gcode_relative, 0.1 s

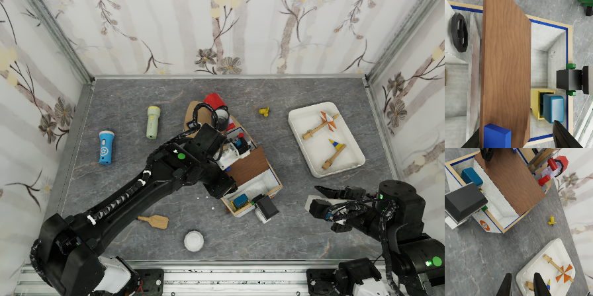R 194 -200 223, 61 53 -59, 77 -24 59, 22. L 256 23 151, 8 -51 -86, -85 -48 21, 65. Camera 2 36 858, 45 0 -89, 0 -100 0

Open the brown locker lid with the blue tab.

T1 G91 G1 X0.0 Y0.0 Z0.0 A0.0 B0.0 C0.0 S21.9
T2 G91 G1 X-7.4 Y-4.4 Z5.2 A0.0 B0.2 C0.1 S66.4
